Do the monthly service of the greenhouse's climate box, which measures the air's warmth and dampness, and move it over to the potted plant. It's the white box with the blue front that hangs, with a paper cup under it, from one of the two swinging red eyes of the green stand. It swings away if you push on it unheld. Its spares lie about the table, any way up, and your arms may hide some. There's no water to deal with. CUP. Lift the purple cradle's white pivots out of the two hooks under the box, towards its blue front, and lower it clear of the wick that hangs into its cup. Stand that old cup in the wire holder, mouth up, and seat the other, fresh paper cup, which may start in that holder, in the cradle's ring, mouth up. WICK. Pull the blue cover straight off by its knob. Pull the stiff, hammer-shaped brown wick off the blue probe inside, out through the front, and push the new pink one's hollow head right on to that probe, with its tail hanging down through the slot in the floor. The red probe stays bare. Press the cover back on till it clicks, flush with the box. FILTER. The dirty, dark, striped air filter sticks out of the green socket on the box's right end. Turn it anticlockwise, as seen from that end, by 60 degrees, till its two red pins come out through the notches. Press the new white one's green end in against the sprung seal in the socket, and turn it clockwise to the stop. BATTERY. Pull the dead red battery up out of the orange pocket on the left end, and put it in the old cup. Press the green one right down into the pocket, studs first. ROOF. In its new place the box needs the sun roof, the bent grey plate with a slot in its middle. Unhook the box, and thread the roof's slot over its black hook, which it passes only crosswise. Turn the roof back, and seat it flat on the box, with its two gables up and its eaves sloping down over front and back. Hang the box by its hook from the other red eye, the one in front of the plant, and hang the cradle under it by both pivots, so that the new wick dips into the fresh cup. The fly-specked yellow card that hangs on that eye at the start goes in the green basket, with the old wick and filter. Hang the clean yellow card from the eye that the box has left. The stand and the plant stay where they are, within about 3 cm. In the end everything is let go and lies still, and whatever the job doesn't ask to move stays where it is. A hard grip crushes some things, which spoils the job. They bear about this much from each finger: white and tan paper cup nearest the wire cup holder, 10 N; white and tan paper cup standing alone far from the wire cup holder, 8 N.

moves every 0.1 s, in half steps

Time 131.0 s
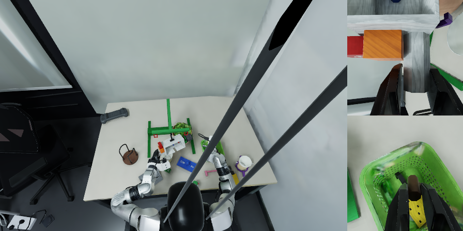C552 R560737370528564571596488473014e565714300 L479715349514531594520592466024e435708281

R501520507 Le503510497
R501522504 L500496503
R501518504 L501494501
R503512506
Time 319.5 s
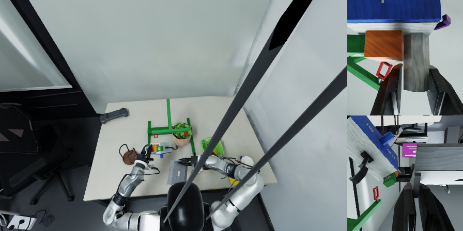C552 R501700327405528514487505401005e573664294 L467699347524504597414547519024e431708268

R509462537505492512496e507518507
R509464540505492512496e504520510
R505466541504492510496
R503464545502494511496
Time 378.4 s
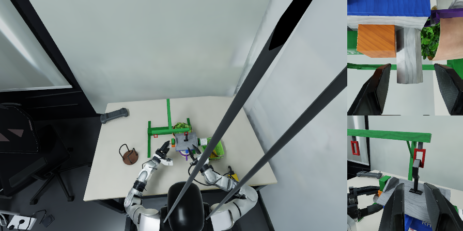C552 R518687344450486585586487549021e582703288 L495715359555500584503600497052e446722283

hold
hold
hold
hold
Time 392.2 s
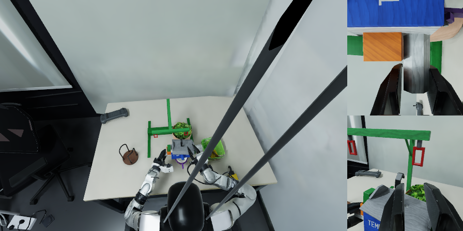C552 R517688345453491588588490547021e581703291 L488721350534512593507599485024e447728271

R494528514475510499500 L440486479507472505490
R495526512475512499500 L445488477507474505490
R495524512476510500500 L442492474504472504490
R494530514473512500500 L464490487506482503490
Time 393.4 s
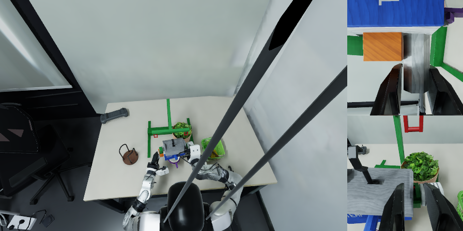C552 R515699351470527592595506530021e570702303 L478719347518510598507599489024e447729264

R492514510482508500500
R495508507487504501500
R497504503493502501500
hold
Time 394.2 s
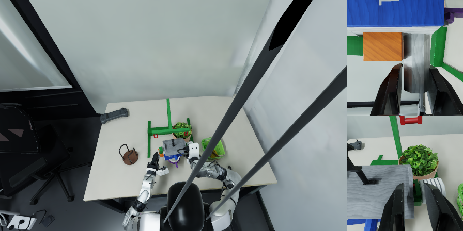C552 R514701352473533590596508526021e568701305 L478719347518510598507599489024e447729264

R497496500
hold
hold
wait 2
R497506511
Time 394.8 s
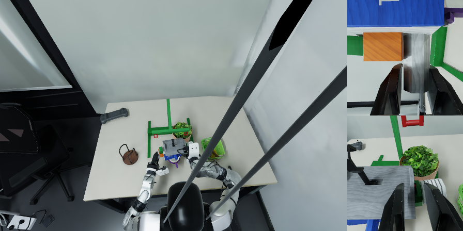C552 R514701352473533590596508526021e567701305 L478719347518510598507599489024e447729264

R492510521
R490512525
R493508522
R496506514
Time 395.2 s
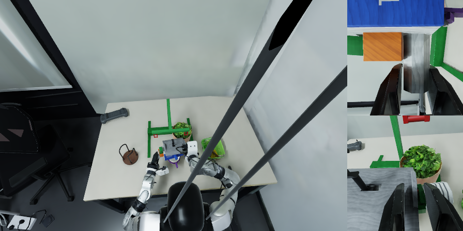C552 R513703356473534590596509526021e566702305 L478719347518510598507599489024e447729264

R498504513
R496504514
R496506517e487514504
R495504515e486516502
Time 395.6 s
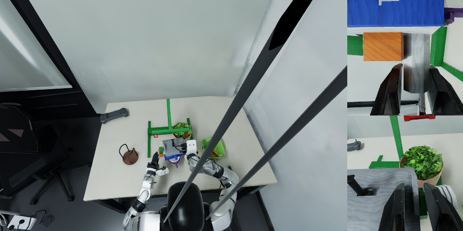C552 R511704358473534590596508526021e565703306 L478719347517510598507599489024e447729264

R499500511
R504500507
R504500502
R504500502
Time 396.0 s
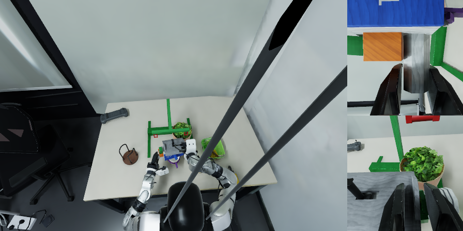C552 R511704359473534590596508526021e564704306 L478719347517510598507599489024e447729264

R503500500501500499479
R503500500501500499479
R503500500501500499491
hold
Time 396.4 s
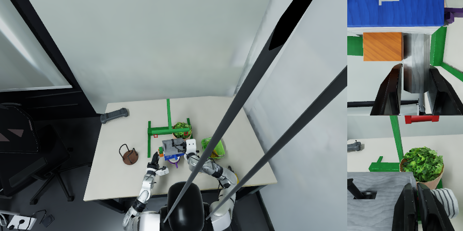C552 R511704359473533590596508526005e564704306 L478719347517510598507599489024e447729264

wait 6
R494496503503494494496
R490492504508486490496
R486488505509482486496
R483488505511480485496
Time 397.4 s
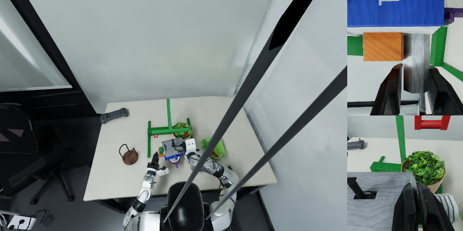C552 R510703359468531589594501534005e565702306 L478719347518509598507599489024e447729264

R486492502508486490496
R494496503504494496496e494502503
R497496503
R497494503
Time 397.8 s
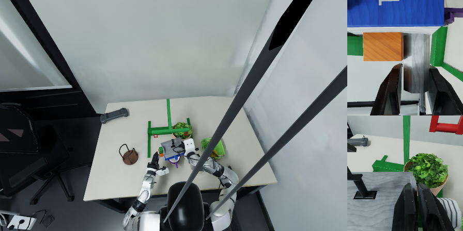C552 R509703360465531589592497538005e565702306 L478719347518509598507599489024e447729264

R497494503
R497494503
R499494501
R499494501
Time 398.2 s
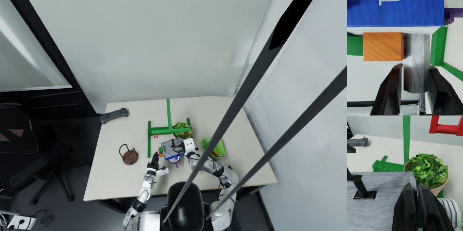C552 R509703360465530588593497538005e564702306 L478719347517509598507599489024e447729264

R499496501
hold
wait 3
R501504499503502500496
R501508499506504500496
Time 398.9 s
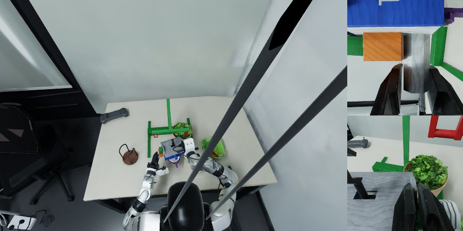C552 R509702360465529589593497537005e564702306 L478719347517510598507599489024e447729264

R501514499506504500496
R500518497
R502524496
R502528496
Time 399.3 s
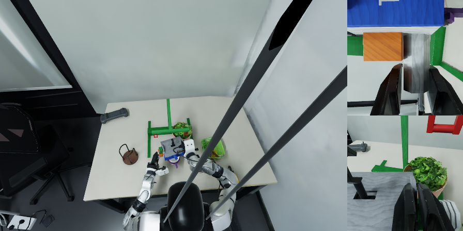C552 R509703360466525591593498536005e564704306 L477720347517511598507599488024e447729264

R500526494
R500500500500500500496 L500494500
L501494501
L500494500
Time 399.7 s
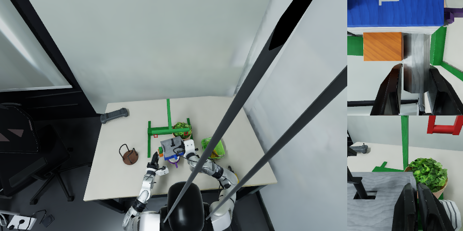C552 R509702360466524591593498536005e564704305 L477720347517510598507599489024e447729264

R501508499
R501508499
R501508499
R501510501496500496496
R498510504495498491496
R498508504496498493496
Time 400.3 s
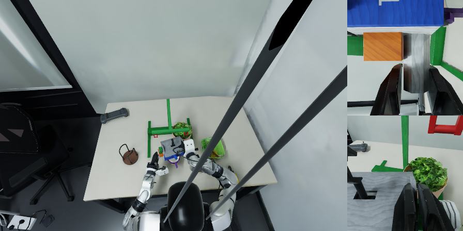C552 R509702360466526590593497536005e564704306 L477720347517510598507599488024e447729264

R499508501497498494496
R500508500
R500508500
R500508500
R501508499
R501508499
R501506499
R501506499
R500506500
R500504500
R500508500
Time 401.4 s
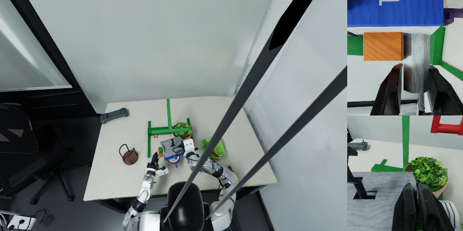C552 R509703361466526590593496537005e564703306 L477720347517511598507599488024e446729263

R500512500497500500496
R501514501
R501520501496498498496
R500524500
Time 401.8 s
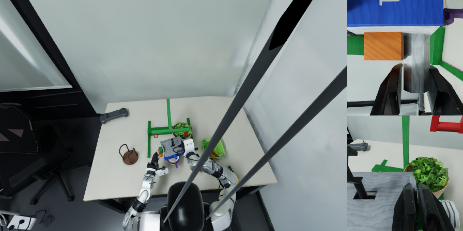C552 R508703361465526590593497537005e564704306 L477720347517511598507599488024e446729263

R501528499
R501526499
R502528496 L501496501
R500532494496500496496 L501496501
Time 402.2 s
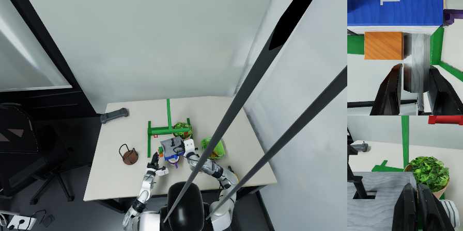C552 R509704362465525590593499536005e565705305 L477721346517512598506599487024e446729263

R500530494496500496496 L501496501
R500500500500500500496 L499496501
R500500500 L499496501
R500502500 L500496500
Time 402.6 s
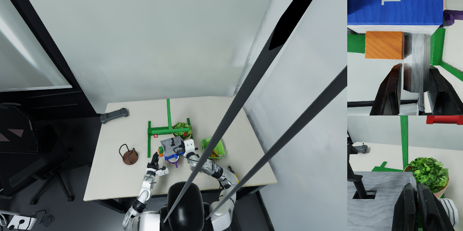C552 R509704362465523591593499536005e564705305 L477720347517510598507599488025e446729263

R501504499 L500500500
R502504496
R502502496
R503500497
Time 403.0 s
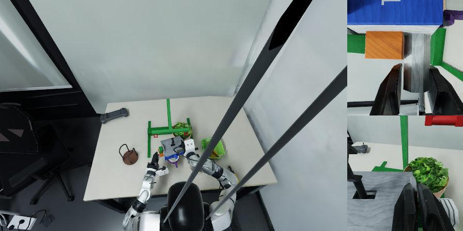C552 R509704362465524591593499536005e565705305 L478720347517510598507599489025e446729263

R503500497
R503498497
R503498497
R503496497
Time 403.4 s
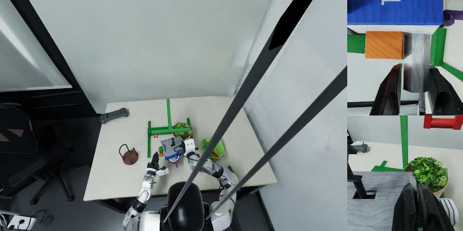C552 R509703362465525590593499536005e565704305 L478719346518510598507599489025e447729263

R501494499
R501494499
R503492500 L497506500
R503494500 L499506501
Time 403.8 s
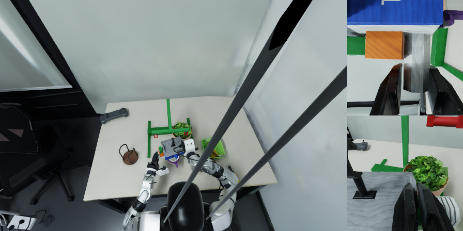C552 R509704361465526590593498537005e565704305 L478719347518509598507599490025e447729264

R503494500 L499506501
R503494500 L499506501
R501492507501498501496 L500506500
R499492511501494501496 L500506500
R498492513500494503496 L497506500
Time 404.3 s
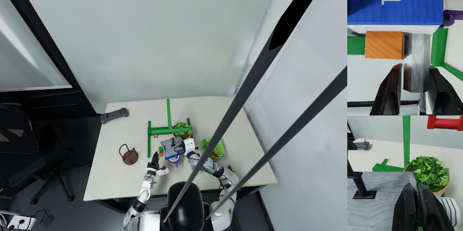C552 R509704362463527589592498539005e565704305 L478719347517509598507599490025e447729264

R500492508 L500506500
R501492504
R501492504
R501490504
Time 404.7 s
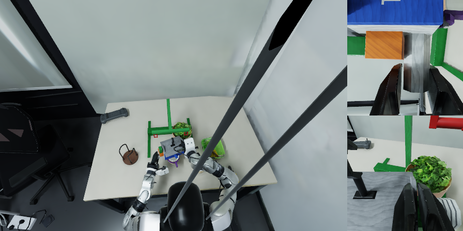C552 R508704362461527588591498541005e565703306 L478719347517509598507599489025e447729264

R503490503
R503490503
R503492503
R503492503
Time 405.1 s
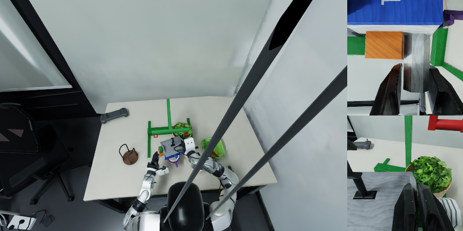C552 R508704362461527588591499541005e565703306 L478719347517509598507599490025e447729264

R503494503
R501494501
R501494501
R501496501
R501496501
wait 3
R498496507497496500496
R495496510494492500496
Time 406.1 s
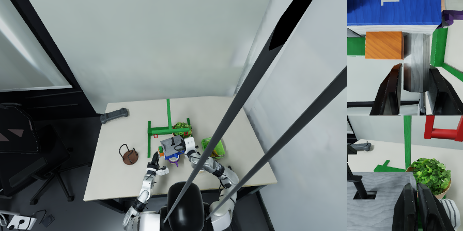C552 R509702364461526589592499540005e565703306 L478719347517509598507599489025e447729264

R495500507493494498496
R492512497493494498496
R493512495496496498496
R493510495496496498496
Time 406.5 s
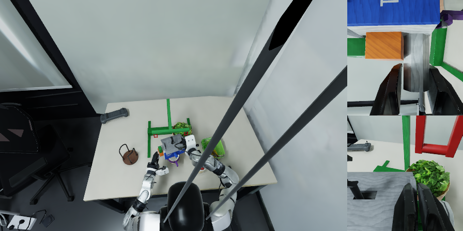C552 R509701365461527588591499541005e565701306 L478719347517510598507599489025e447729264

R493512495496496498496
R492510494496494498496
R492510494
R493508495
R494506497
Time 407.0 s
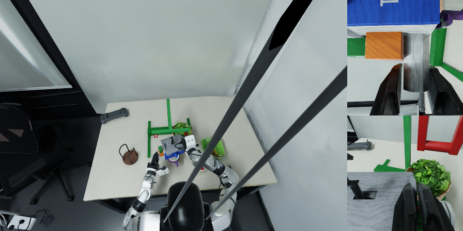C552 R509702364460528587591499542005e565701306 L478720347517510598507599489025e447729264

R497506497
R499504499
R499504499
hold
hold
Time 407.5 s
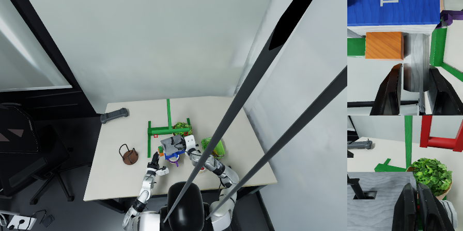C552 R508703364459529587590499543005e565701306 L478719347518510598507599489025e447729264

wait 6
R496502501
R490508501497496497496
R490508501
R494506503
R496504501
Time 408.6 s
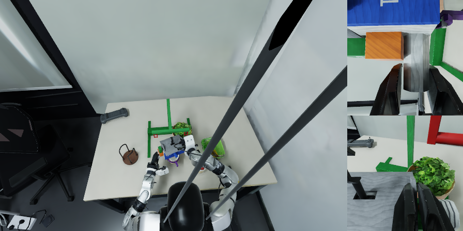C552 R507703364458530586590500544005e565701307 L477720347517510598507599488025e447729264

R497504500
R497504500
R497504500
R497504500
hold
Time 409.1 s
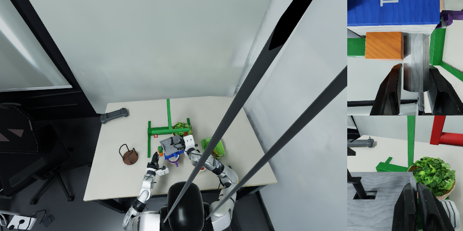C552 R507703365458530586590499544005e564701307 L477720347517511598507599488025e447729264

L501496499
hold
L501496499
L503496500
L503496500
R499506501
R498510504500498497496
R499514501
R501520499 L503496500
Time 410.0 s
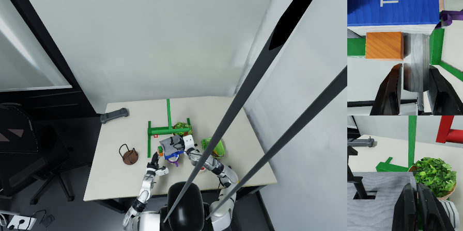C552 R507704365457530585589498545005e564702307 L477720347517511598507599487025e447729264

R501518499 L503494500
R503518497 L500496500
R503522497
R500500500500500500496 L500496500
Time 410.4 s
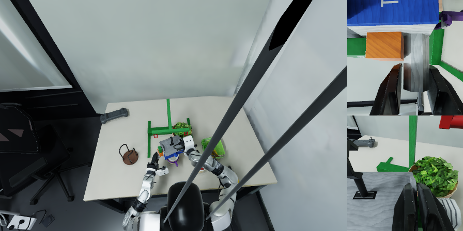C552 R506705365457528586589499545005e564702306 L477720347517511598507599487025e446729264

R500500500 L501496501
R501500499
R503504497
R506502497
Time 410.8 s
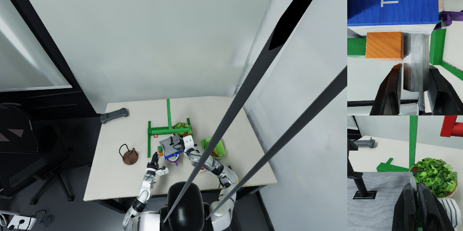C552 R506704365457528586589498545005e564702306 L477720347517510598507599488025e446729264

R506500497
R506500497
R506498497
R506498497
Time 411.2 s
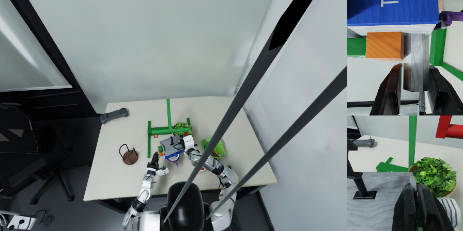C552 R507704365457529586589498545005e564702306 L478719347517510598507599489025e447729264

R506496497
R506494497
R504494499 L497502500
R504496499 L496502498
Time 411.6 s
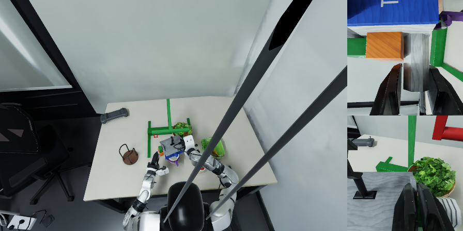C552 R507704365458530586589498545005e565701306 L478719347518510598507599489025e447729264

R504496499 L496502498
R504496499 L497504500
R504498499 L497504500
L497504500
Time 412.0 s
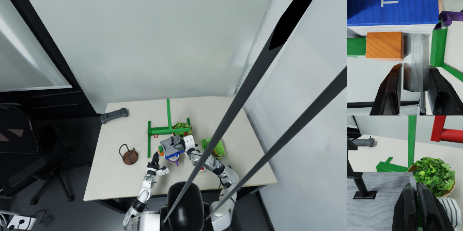C552 R507704364457530585589498545005e565701306 L478719347518509598507599489025e447729264

L497504500
L497504500
L497504500
R501496504499498501496 L497504500
R500494508496496501496 L497504500
